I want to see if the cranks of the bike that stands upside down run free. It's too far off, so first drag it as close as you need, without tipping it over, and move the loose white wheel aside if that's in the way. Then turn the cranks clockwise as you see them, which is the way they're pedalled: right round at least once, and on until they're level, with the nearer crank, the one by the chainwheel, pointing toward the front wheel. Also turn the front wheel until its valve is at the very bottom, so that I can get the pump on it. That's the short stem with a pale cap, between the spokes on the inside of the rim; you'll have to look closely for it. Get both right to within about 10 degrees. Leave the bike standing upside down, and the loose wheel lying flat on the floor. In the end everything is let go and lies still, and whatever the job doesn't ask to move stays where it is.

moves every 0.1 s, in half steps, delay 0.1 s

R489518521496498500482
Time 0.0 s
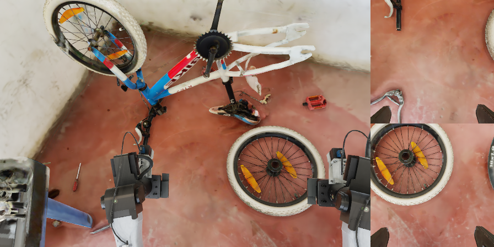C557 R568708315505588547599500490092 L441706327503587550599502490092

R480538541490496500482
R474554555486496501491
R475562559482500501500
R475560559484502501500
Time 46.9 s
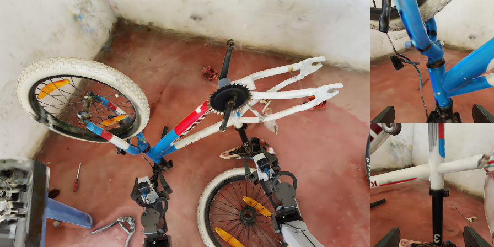C557 R520721354464495593593485535069 L430725340476497597597497524084

R480348463523514525500 L439370479524502495500
R484344463523514527500 L441374479522504493500
R486350461521514527500 L441376479520506491500
R486352459521514527500 L441376479520508489500
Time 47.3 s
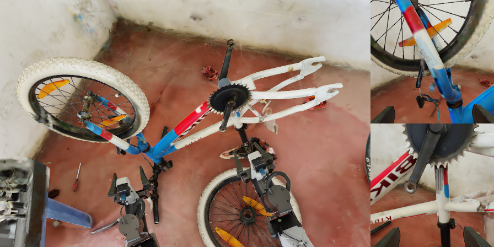C557 R514701350468483593595490531069 L419702336478482596597503523084

R486352457521514525500 L441378481519508487500
R501396468515512521500 L453406486515508481500
R515438477509512516500 L462440496511508475500
R519476485502510510500 L466460498509506472500
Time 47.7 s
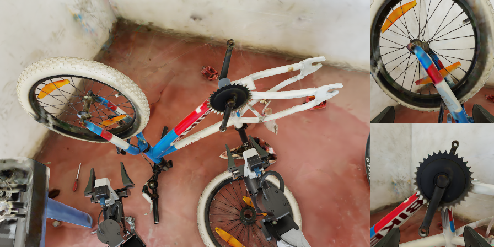C557 R509682346473472592596496527069 L412682331484470594597511520084

R513482485502506508500 L464466498509502472500
R511480483504502508500 L464470498509500470500
R511480483504502508500 L464474500509498470500
R507482486504500506500 L464476500509496470500
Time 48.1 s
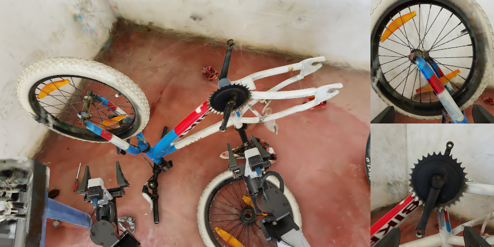C557 R510681346476472593597497524069 L411678331489468594598513516084

R506490490 L464476500507494470500
R502498496 L462476498507494470500
L460474496509494470500
L462482500507494468500
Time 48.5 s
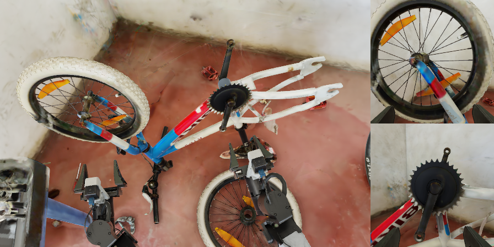C557 R511679344477470593597499524069 L410675331491467594598514514084

R498504500 L464488502506494466500
R498504500 L466488502507494468500
R500504500 L466490502507492468500
R500504500 L466490502507492468500
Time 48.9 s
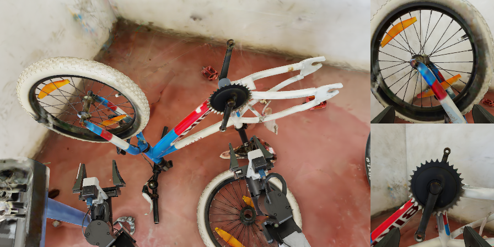C557 R511679344477470593597499524069 L409675331492467594598513513084

R500504500 L466490502507492468500
R500504500 L466492500507492470500
R498504500 L470496499505492474500
L478498499505494478500
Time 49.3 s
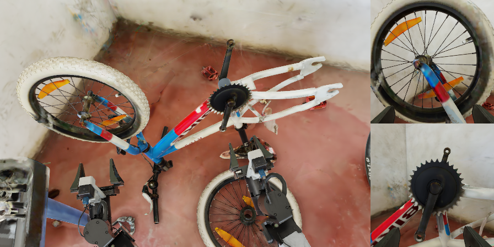C557 R511679344477470593597499524069 L407674331489467594599507514084

R500504500 L484496497503494484500
L490498498504498490500
L498498498
hold
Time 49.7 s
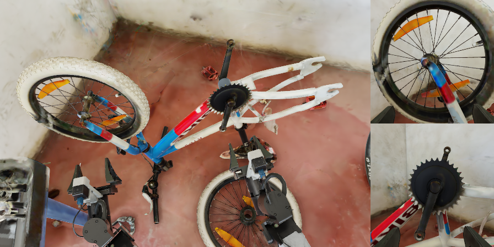C557 R511679344477470593597499524069 L405674331483467593598499517084

hold
hold
R500506508496502500460 L519480515500506494500
R501512516490502498460 L533458531499514484500
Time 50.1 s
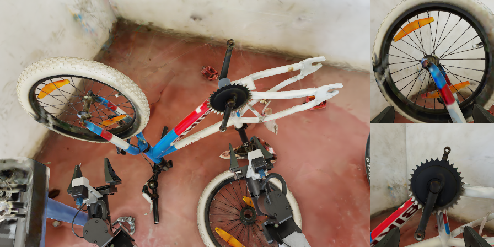C557 R511679344477470593597499524059 L405673331483466593598497517084

R501516522488502499460 L540444534501516480500
R501514526488502499471 L542436536503516476500
R499510530488502499483 L542440538501518472500
R499508532488502499500 L538444538501516474500
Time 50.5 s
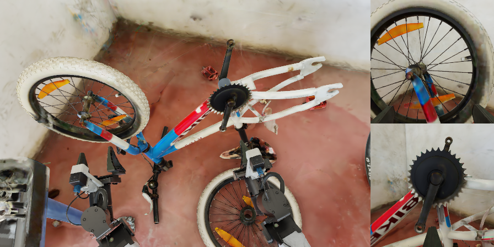C557 R511683345476477594597499524000 L411665337488469594599487508084

R504506534488502501500 L538442536503516474500
R504504534488502501500 L540444540501518472500
R504504534490502500500 L538446538501516472500
R504504534490502500500 L540444538501518470500
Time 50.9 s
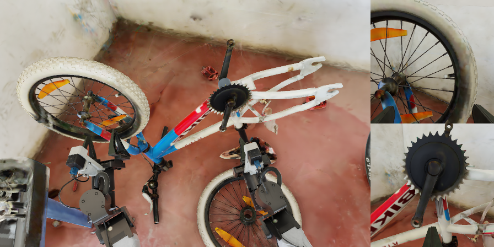C557 R511686349477484596597499523000 L418655344494470595596473498084

R502508536488502499500 L542444540501518470500
R502506534488502499500 L540446538501518470500
R502506534488502499500 L538450544501518470500
R502506534488502501500 L538452552499518470500
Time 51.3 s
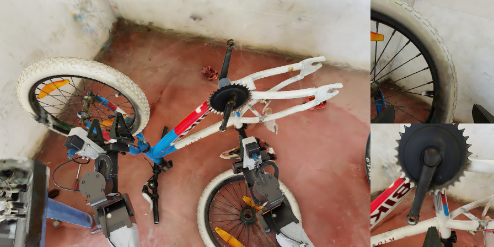C557 R511690353478492597598499522000 L425644350499470595591460488084

R502504534490502500500 L532462549499516474500
R502506538490502500500 L523480561497510482500
R502504540490500500500 L515494567498504490500
R500502538490500500500 L511502566498502494500
